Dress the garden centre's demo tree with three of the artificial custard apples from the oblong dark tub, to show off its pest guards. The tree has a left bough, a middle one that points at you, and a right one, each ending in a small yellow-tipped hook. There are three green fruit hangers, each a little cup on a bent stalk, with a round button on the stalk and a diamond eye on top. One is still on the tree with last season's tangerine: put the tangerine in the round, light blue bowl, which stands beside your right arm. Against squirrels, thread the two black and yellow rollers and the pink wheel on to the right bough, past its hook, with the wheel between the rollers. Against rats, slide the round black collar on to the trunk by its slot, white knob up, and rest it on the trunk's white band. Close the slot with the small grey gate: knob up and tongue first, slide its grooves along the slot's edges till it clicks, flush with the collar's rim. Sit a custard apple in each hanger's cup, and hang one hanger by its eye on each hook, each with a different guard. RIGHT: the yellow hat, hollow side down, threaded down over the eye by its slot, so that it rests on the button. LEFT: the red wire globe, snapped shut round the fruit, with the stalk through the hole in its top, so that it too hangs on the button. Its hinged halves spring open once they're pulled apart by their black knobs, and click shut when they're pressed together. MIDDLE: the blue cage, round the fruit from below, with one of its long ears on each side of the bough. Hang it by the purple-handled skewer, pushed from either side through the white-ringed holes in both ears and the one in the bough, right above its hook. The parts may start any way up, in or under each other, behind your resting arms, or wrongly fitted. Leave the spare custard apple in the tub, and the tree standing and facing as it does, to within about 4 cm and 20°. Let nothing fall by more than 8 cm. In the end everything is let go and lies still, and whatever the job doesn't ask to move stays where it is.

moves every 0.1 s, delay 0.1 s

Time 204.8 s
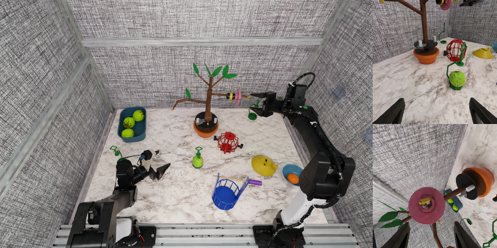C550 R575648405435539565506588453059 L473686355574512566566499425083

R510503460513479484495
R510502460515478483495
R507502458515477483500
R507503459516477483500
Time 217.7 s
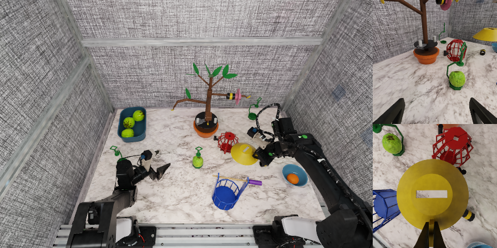C550 R570677351470590533576501565006 L473686355574512566566499425083

R475468505508516502494
R477470505508518503494
R474472505508519502494
R464471504508520502494
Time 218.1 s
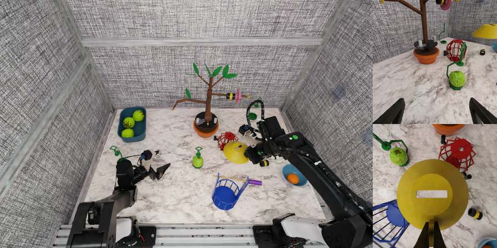C550 R560672350476590537583500556006 L473686355574513566566499425083

R473475506508516503494
R476479508507519503494
R474481507506521503494
R462478506507521503494
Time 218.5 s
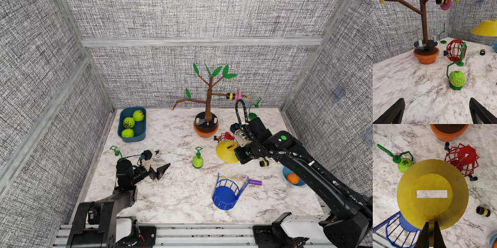C550 R551669349480590539588499547006 L473686355574513566566499425083

R471480506507517504494
R474482507508518504494
R472483505507520504494
R462482505508520503494
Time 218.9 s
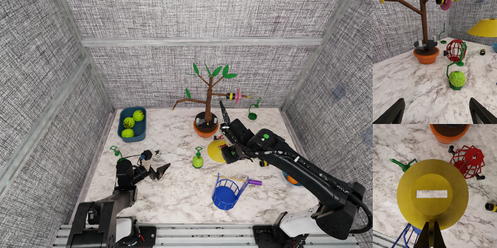C550 R539667348487590542594497534006 L473686355574513566566499425083

R470484505507516504494
R474487505507518504494
R473489504507519504494
R464488504508520504494
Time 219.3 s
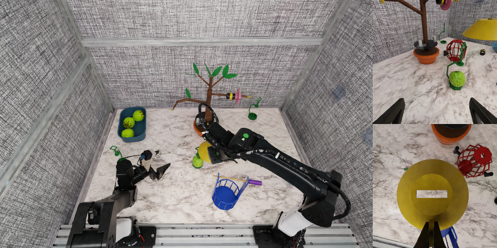C550 R529667347492590543597497524006 L473686355574513566566499425083

R471490503507515504494
R480494508507515503494
R486494512507514503494
R484494515508512503494
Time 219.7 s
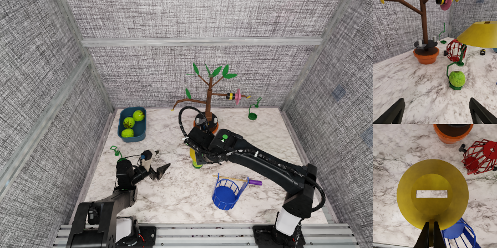C550 R518668347499589545599497510006 L473686355574513566566499425083

R483495513507510503494
R489493509507507503494
R494491511507505503494
R497490512507504503494
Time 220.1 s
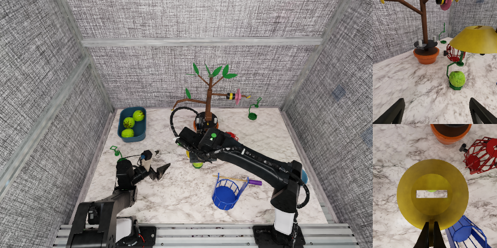C550 R514671349502589545600496504006 L473686355574513566566499425083

R497491515507503503494
R497492516507503503494
R497493517507502503494
R497493519507502503494
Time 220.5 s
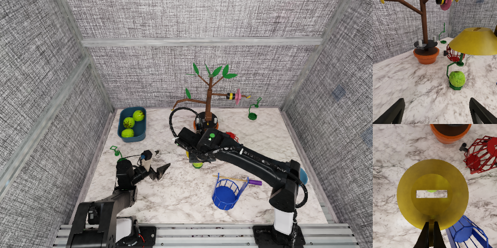C550 R514672349502589545600496503006 L473686355574513566566499425083

R496492518507502503494
R496491515507501503494
R495489513508501503494
R496487512508501504494
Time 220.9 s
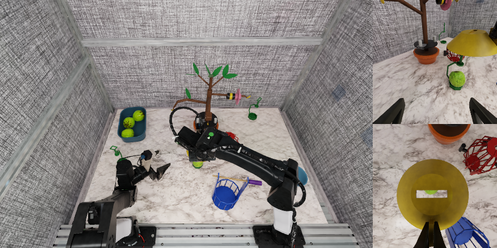C550 R514673351503590544600495502006 L473686355574513566566499425083

R496487512508501504494
R496487512508501504494
R497487511507501503494
R497487511507501503494
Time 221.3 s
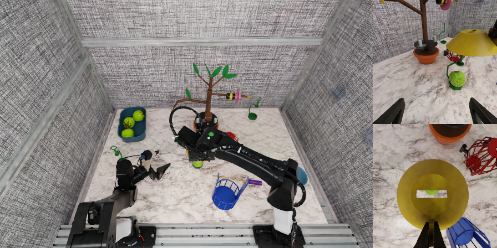C550 R514673351503589545600496502006 L473686355574513566566499425083

R497487511507501503494
R498488511507501503494
R498488511507501503494
R498488511507501503494
R498488511507501503494
R498488511507501503494
R498489510507501503494
R499490507505501502494
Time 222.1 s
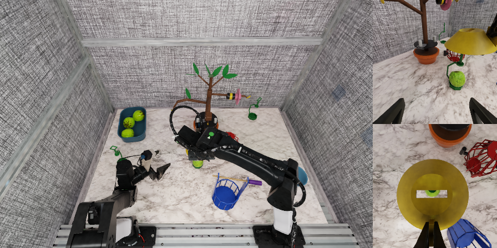C550 R513672353502588547600497501006 L473686355574513566566499425083

R499491504504500502494
R500492502
R500493502
R500493501
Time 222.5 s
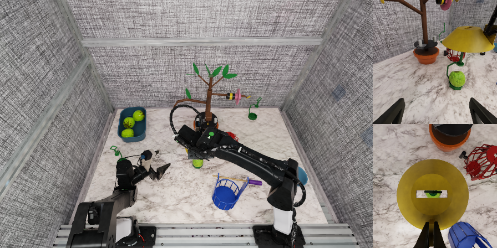C550 R513671354502587549600497501006 L473686355574513566566499425083

R501493500
R501494500
R501494500
R501494500
R501494500
R501494500
R502499500
R502503500
R502503499
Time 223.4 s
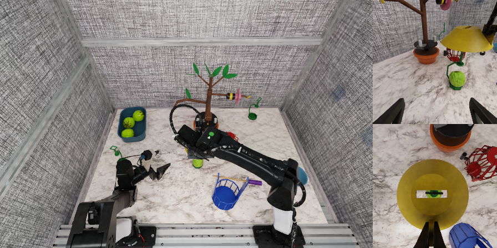C550 R512673354502587550600497501006 L473686355574513566566499425083

R502502500
R502500500
R502501500
R503501500
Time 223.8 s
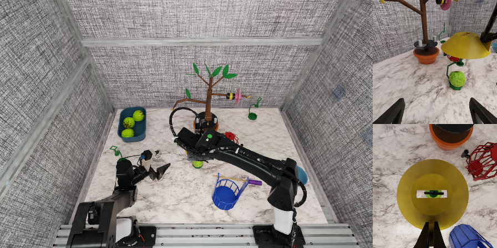C550 R513676354502587549600496501006 L473686355574513566566499425083

R502500500502501503494
R502500500
R502497500
R502494500502501503494
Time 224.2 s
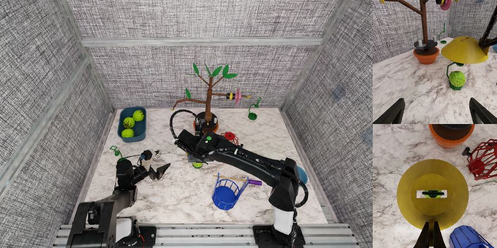C550 R513679354502587549600496501006 L473686355574513566566499425083

R502492500
R502492499
R503492499
R503492498
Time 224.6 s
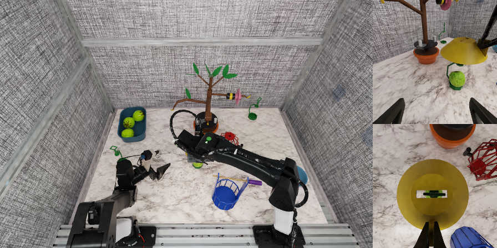C550 R512679355502587550600497501006 L473686355574513566566499425083

R503492499
R503492498
R503492499
R503492499
R503492499
R503492498
R503492499
R503494499
R503496499
R503497499
R503496499
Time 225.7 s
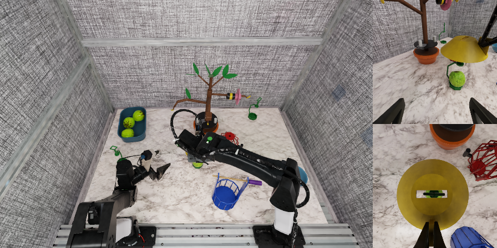C550 R513678354501587550600498501006 L473686355574513566566499425083

R502496499
R502495499
R502496499
R502495499
R502495499
R502496499
R502495499
R502496499
R502495499
R503498499
R503501499
R503502499
R502503499
R502503500
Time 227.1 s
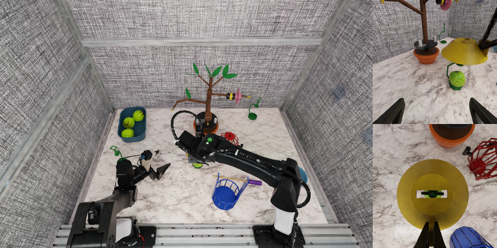C550 R513680354502587550600497501006 L473686355574513566566499425083

R502501500
R501501500
R500502500
hold
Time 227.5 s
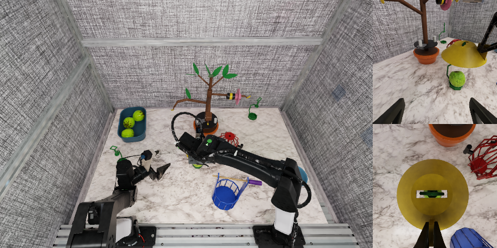C550 R513682354502587550600497501006 L473686355574513566566499425083

R501502499
R501503500
R501502499
R500502500
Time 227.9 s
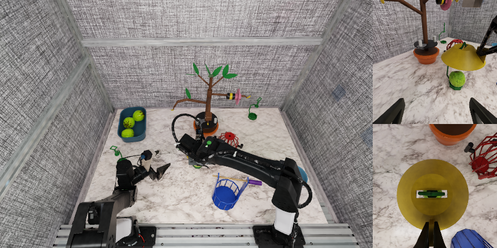C550 R513684354502587550600497501006 L473686355574513566566499425083

R500502500
R500502499
hold
R500497499
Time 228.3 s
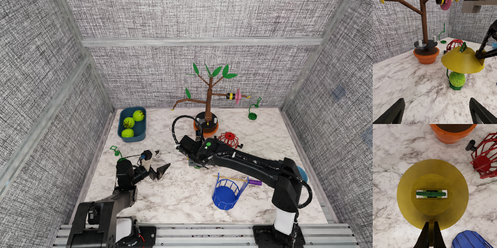C550 R513686354502587550600497501006 L473686355574513566566499425083

R500496500
R501496499
R501496499
R501497499
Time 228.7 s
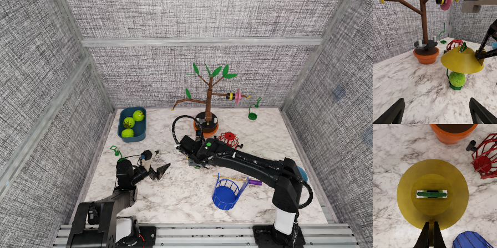C550 R513686354501586550600498501006 L473686355574513566566499425083

R501498499
R501498499
R501498499
R501498499
R501498499
R501498499
R501498499
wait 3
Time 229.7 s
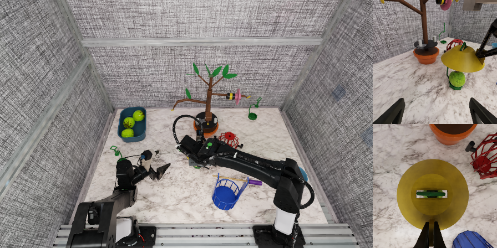C550 R514685354501586551600499501006 L473686355574513566566499425083

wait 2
R500504499
R500507500
R500508500
R498507501
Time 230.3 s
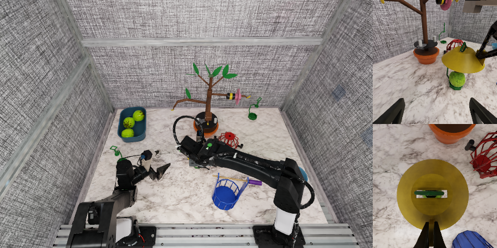C550 R514687354502587550600498500006 L473686355574513566566499425083

R497507501
R497507501
R498508501
R498509501
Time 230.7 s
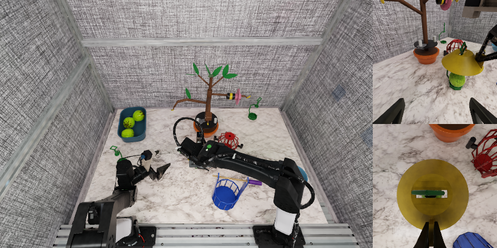C550 R514689354501586551600499500006 L473686355574513566566499425083

R498510500
R498513498
R498516497497499499494
R499517496496499499494
